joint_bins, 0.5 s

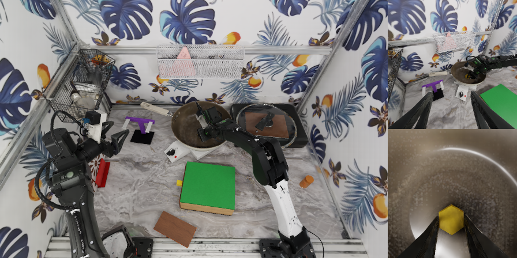R joints 32 137 113 -30 -1 0, 519 3 63, 49 31 -81, 51 -86 -2, 43. L joints 32 55 60 -22 57 15, 302 304 371, 85 -49 -17, -50 -86 0, 64. Camera -122 54 902, 62 0 -78, 0 -100 1

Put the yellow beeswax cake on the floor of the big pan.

129 128 129 128 128 128 0 128 128 128 128 128 128 176
